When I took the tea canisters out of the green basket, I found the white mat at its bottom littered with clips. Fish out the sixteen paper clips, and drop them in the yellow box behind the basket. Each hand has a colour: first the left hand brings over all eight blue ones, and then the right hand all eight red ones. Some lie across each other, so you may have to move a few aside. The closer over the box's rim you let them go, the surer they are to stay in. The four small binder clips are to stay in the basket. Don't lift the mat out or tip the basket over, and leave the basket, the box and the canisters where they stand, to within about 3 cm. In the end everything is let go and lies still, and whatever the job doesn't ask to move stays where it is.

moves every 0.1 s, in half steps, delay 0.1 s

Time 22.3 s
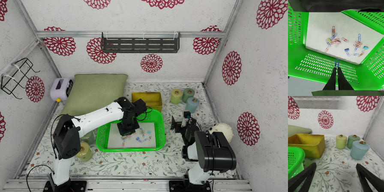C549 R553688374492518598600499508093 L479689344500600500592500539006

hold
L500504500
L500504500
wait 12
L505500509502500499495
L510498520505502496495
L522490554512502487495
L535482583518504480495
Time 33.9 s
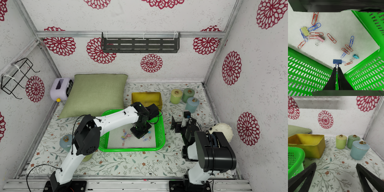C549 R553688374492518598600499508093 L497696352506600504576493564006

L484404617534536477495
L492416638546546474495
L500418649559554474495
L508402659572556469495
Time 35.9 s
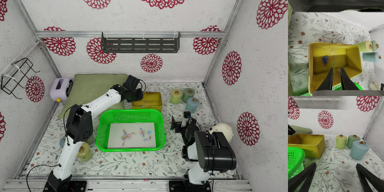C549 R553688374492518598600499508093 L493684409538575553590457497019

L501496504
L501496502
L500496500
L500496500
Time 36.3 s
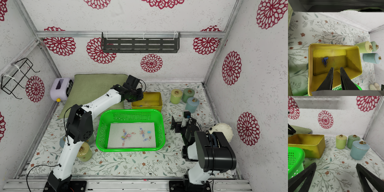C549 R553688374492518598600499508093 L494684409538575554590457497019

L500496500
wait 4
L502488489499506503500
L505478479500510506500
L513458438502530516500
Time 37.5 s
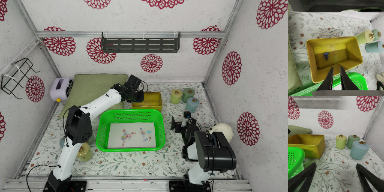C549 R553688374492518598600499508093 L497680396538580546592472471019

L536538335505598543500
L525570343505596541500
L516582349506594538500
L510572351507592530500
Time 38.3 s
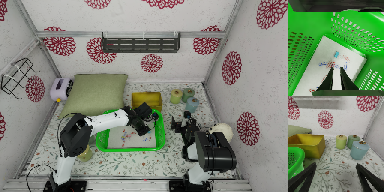C549 R553688374492518598600499508093 L502707353532593516543501410019

L519526465505518492500
L520500486504510488500
L513494489501506491500
L505494485498504494500
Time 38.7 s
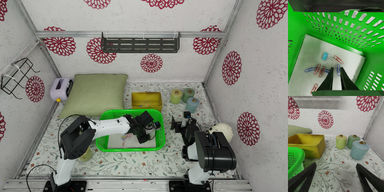C549 R553688374492518598600499508093 L504710351536592517537503407019

L499496481
L499498479495504498500
L497498480496504500500
L497496482
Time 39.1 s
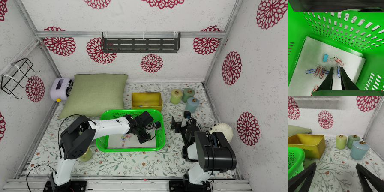C549 R553688374492518598600499508093 L504711350536592517537502407019

L500490487
L501488491
L500488496
L501490497
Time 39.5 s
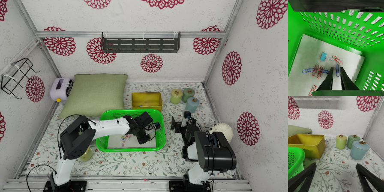C549 R553688374492518598600499508093 L504711350537592516537501407019

L499494498
hold
L499502496
hold
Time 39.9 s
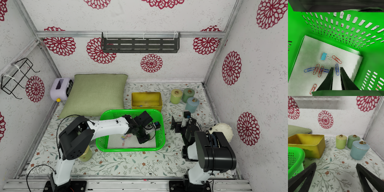C549 R553688374492518598600499508093 L504710349537592516536501407019

hold
hold
hold
hold
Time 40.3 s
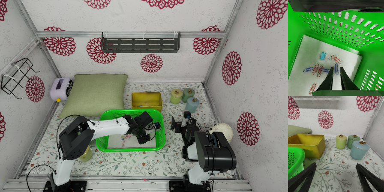C549 R553688374492518598600499508093 L504710349537592515536501407019

L494512500498498501500
L489522498495496504500
L486532497494496507500
L489540498494496507500
L488546496493498509500
L485556495492498512500
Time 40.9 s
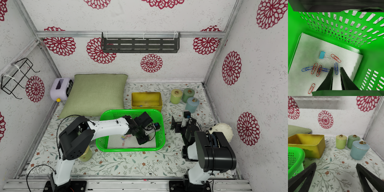C549 R553688374492518598600499508093 L503711348535592515536501407019

L488554496491498510500
L488554496491496510500
L489548498493496509481
L490546495493498509481
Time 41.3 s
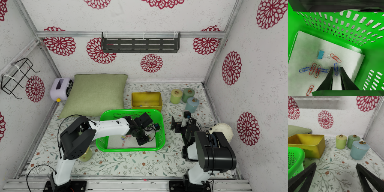C549 R553688374492518598600499508093 L503713348535593514536501407007

L488546496493498509493
L488546496493498509495
L488546496493496509495
L488546496493498509495
L490544495493498509495
L490544495493498509495
L489544493493498509495
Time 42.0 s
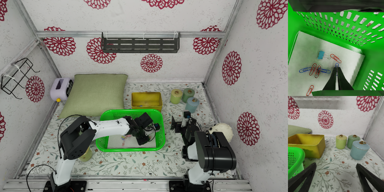C549 R553688374492518598600499508093 L503713348535593514536501407006

L487544494493498509495
L487544494493498509495
L493516498497498503495
L498490501501498497495
L499464503
L500440504
L499394520
L503348537
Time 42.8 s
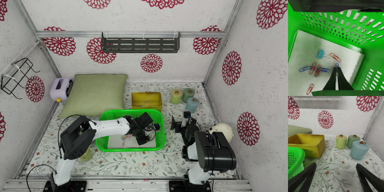C549 R553688374492518598600499508093 L502711348532594512536500407006

L500330575514504491495
L485340597522508492495
L465378618531514497495
L461406630539518501495
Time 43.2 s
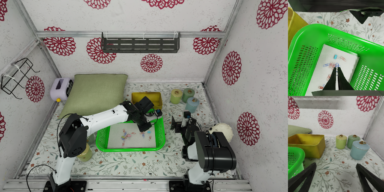C549 R553688374492518598600499508093 L504687363539590521536506407006

L461430641544522505495
L461448647550522509495
L462472655552522513495
L464484661554520514495
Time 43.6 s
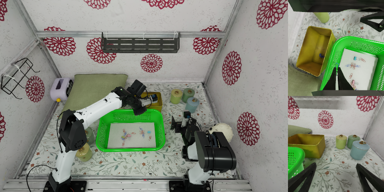C549 R553688374492518598600499508093 L498678384541585534527525407006

L475504655552518513495
L480522642549514512495
L490522604540512509495
L499512577534508504495
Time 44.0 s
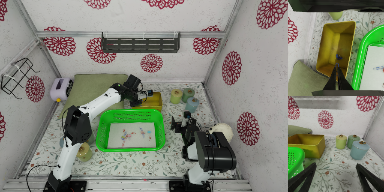C549 R553688374492518598600499508093 L493685404537580547517544412006

L504490552525506499514
L503484537520502497514
L500486528514500497511
L498492524510498498500
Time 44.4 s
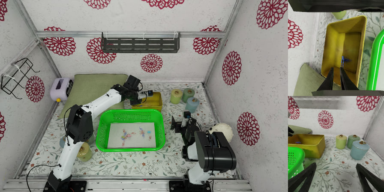C549 R553688374492518598600499508093 L494685407539577551514549414018

L495492521508498499500
L495492521508498499500
L496494518507498497500
L497496514
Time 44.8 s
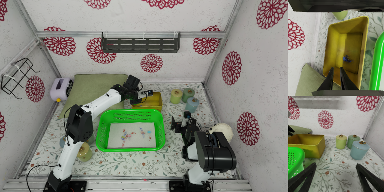C549 R553688374492518598600499508093 L494684409539575553515551415018

L498500507
hold
L501504497
L500504496
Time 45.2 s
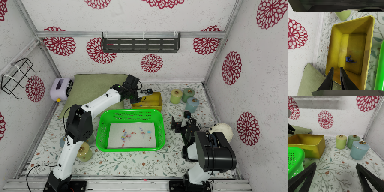C549 R553688374492518598600499508093 L494683410540574554516553416018

L500504496
L501502497
hold
L502496499
